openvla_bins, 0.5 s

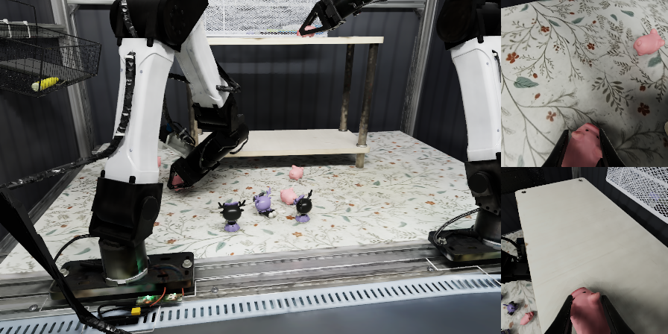R 139 -343 861, -79 38 49, 37 -35 86, 30. L -181 35 833, -68 50 54, 37 -40 84, 31. Camera 364, 0 -93 -37

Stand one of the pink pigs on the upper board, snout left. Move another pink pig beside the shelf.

127 130 129 128 128 128 68 128 131 129 128 128 128 72
